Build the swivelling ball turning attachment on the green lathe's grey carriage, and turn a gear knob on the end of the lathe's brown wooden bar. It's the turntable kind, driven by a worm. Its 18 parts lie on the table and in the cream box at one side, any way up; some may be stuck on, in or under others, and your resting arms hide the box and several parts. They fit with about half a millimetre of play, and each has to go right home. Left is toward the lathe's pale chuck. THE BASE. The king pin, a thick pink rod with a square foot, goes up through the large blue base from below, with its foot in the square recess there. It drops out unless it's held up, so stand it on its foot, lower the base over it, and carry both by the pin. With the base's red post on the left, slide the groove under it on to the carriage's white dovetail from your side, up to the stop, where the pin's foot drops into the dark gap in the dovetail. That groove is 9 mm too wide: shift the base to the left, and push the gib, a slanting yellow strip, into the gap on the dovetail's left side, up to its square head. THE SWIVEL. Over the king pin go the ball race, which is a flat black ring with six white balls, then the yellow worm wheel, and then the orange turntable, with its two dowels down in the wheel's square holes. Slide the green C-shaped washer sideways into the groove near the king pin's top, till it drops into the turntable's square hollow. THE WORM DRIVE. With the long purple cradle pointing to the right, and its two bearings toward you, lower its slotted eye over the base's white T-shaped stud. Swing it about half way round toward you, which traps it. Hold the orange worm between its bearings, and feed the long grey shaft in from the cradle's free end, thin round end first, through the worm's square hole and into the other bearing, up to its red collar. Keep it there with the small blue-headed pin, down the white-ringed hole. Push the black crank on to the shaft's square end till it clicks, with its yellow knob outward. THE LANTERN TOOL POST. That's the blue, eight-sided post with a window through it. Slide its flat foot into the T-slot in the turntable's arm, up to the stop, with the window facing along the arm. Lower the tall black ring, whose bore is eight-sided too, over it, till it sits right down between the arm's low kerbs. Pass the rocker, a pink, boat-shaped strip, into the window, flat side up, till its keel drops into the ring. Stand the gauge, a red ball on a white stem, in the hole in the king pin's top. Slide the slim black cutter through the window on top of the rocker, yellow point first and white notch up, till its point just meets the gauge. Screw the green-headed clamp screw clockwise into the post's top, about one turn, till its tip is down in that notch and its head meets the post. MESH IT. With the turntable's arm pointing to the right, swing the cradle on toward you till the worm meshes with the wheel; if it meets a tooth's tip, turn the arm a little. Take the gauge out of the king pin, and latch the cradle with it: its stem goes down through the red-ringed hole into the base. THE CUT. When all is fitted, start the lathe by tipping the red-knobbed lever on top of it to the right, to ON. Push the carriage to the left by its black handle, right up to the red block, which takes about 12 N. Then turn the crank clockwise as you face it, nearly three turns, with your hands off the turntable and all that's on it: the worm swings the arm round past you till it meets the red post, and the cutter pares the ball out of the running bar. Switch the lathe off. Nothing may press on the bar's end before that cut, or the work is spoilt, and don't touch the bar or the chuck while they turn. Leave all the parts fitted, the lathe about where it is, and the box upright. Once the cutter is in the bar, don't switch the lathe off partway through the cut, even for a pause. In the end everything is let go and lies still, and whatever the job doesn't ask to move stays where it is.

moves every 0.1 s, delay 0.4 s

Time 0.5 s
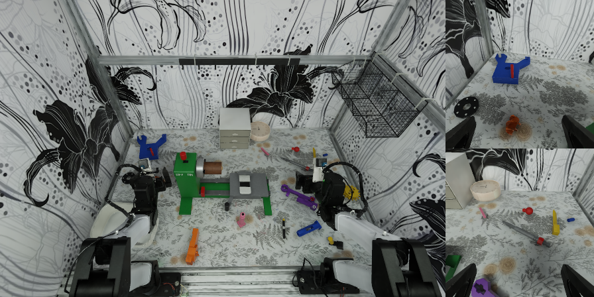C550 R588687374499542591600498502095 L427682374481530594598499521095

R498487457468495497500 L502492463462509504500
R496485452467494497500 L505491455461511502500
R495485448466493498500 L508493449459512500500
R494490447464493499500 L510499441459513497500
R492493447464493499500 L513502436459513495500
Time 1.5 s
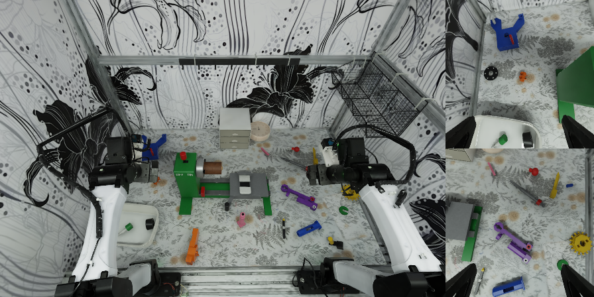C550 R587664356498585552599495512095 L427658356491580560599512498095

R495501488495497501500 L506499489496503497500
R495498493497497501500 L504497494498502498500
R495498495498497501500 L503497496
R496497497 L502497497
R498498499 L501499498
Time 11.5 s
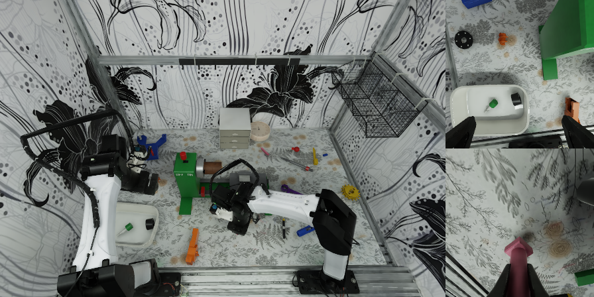C550 R516707325503600500537499593020 L431661343505594535599500485095

R501510496
R500508498
R500506499
R501503499
hold
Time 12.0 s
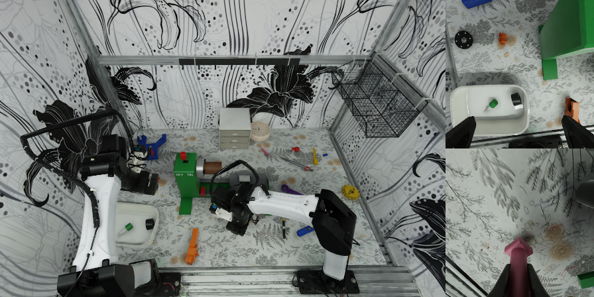C550 R515708325502600500540499592020 L431661343505594535599500485095

hold
hold
hold
R500502500
R499505500
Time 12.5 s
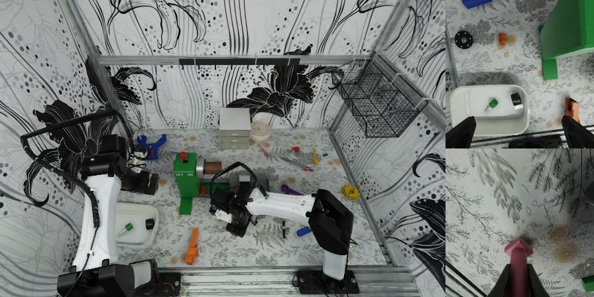C550 R515710324503600500541499591020 L431661343505594535599500485095

R498508500
R498509500
R498507500
R498504501
R500500500
hold
R500499500
R500498500
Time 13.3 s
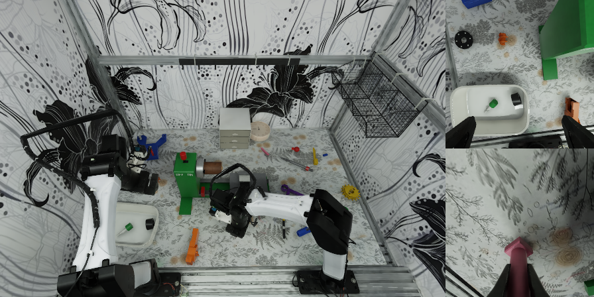C550 R515711324503600500540499591020 L431661343505594535599500485095

R500497500
R500497500
R500497500500500500514
R499497501500500501511
R499497501500500501508
R499497501
R499497501
R499497501
R499485500
R499473500
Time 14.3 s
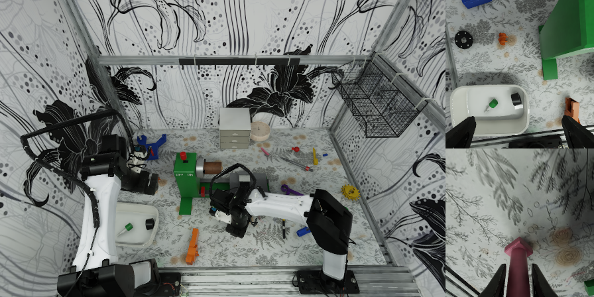C550 R515711324503600500540499591031 L431661343505594535599500485095

R499461501
R500455500
R504452499
R506453497
R507467496
R508480496
R509490496
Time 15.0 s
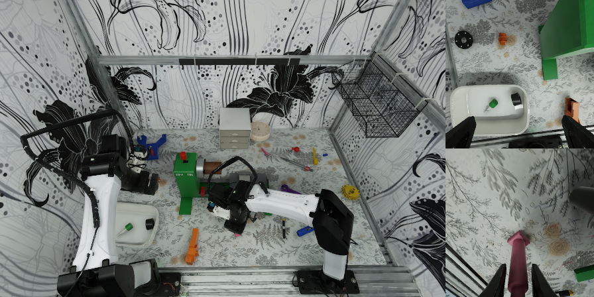C550 R513704325502600500540499591031 L431661343505594535599500485095

R506493497
R503493499
R502493499
R501493499
R500494499
